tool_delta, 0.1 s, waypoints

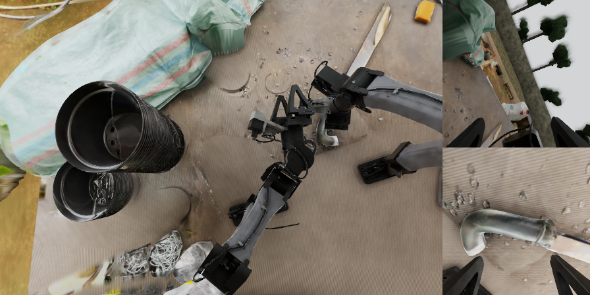R 232 865 226, 2 100 -1, 13 1 99, 79. L 69 660 230, -9 -5 99, 37 -93 -1, 77. Camera 944, -16 98 14, 99 16 0

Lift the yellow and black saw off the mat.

R502501499500501569499 L507511500497500498499
